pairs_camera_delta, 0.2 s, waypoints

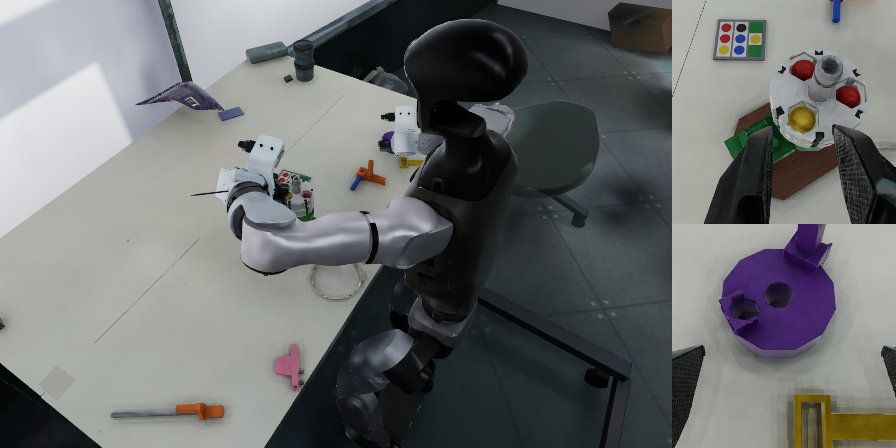R 167 -213 1187, 2 -16 99, 100 0 -2, 83. L -108 -72 860, 25 -6 97, 93 28 -23, 27. Camera 825, 0 -64 -77

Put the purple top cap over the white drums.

R: position x=-6 y=-5 z=-3 rotation rx=+1.0 ry=-1.1 rz=+0.8 grip=+1 | L: position x=+0 y=+0 z=+0 rotation rx=-0.3 ry=+0.5 rz=-0.2 grip=-1
